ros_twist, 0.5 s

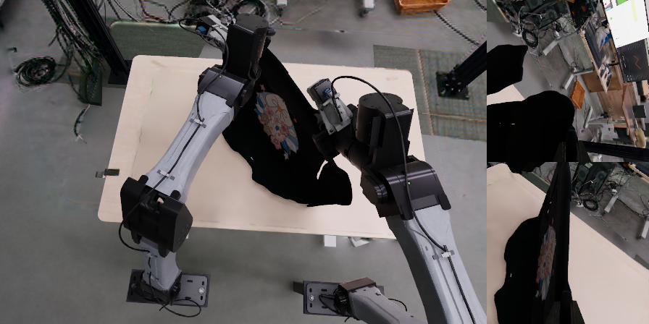R 361 -101 342, 74 32 -59, 55 -79 27, 9. L 565 55 333, 91 -6 -42, 36 -42 84, 9. Camera 56 45 880, 34 1 -94, 6 -100 1

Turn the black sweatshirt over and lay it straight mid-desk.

right_twist: {linear: {x: 0.006, y: -0.015, z: -0.057}, angular: {x: 0.06, y: 0.04, z: -0.05}}
right_gripper: {position: 0.000}
left_twist: {linear: {x: 0.011, y: -0.027, z: -0.058}, angular: {x: 0.09, y: 0.06, z: -0.05}}
left_gripper: {position: 0.000}
